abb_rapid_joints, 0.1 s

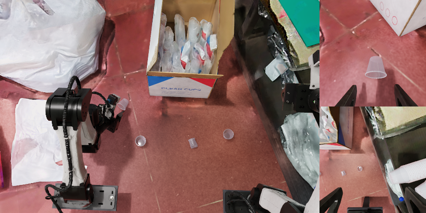R joints -13 77 97 -83 -5 -12, 277 -331 459, 45 -2 -89, -1 -100 2, 94. L joints 1 138 23 72 22 19, 335 220 51, 68 -37 -63, -47 -88 1, 55. Camera -2 34 1211, 29 1 -96, 4 -100 0
T_ROB_R: MoveAbsJ [-13.3,77.2,97.3,-83.3,-5.0,-11.8], vmax, fine, tool0;
T_ROB_R: g_MoveTo 94.0;
T_ROB_L: MoveAbsJ [0.8,137.6,22.9,71.8,22.3,18.8], vmax, fine, tool0;
T_ROB_L: g_MoveTo 55.0;

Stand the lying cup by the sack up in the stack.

T_ROB_L: MoveAbsJ [0.7,139.5,24.1,76.0,24.1,18.9], vmax, fine, tool0;
T_ROB_L: g_MoveTo 54.2;
